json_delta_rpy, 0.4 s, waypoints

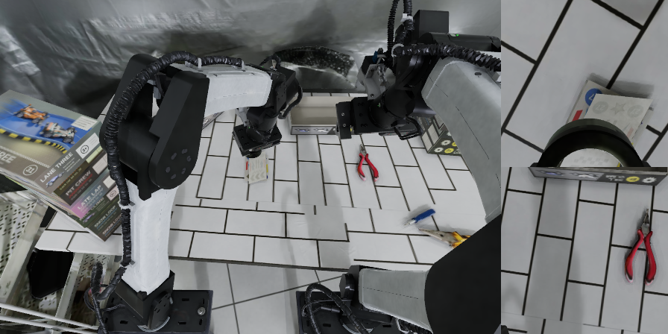R 307 -222 211, 49 3 -87, 8 -100 1, 93. L 375 6 75, 27 16 -95, 43 -90 -3, 55. Camera -83 -4 580, 62 2 -79, 1 -100 -2

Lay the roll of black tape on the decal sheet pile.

{"right": {"position": {"x": 1.0, "y": 1.8, "z": 0.2}, "rotation": {"roll": 0.7, "pitch": 0.5, "yaw": 0.7}, "grip": 1.00}, "left": {"position": {"x": -22.3, "y": -16.9, "z": -2.9}, "rotation": {"roll": -0.2, "pitch": -1.0, "yaw": -4.5}, "grip": 0.51}}
